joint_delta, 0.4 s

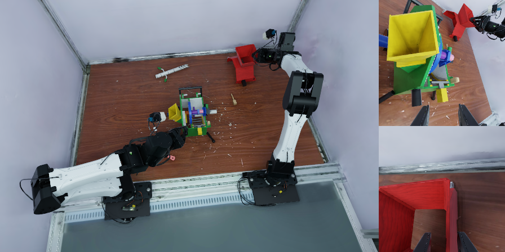R joints -12 125 100 -18 -30 -1, 583 -347 131, 72 35 -60, 17 -93 -33, 26. L joints -71 49 33 -13 -29 -65, 170 59 196, 71 -56 -43, -15 -71 69, 29. Camera -199 45 936, 46 -2 -89, -9 -100 -2

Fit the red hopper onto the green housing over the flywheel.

R502504512494516501499 L500500500500500500499
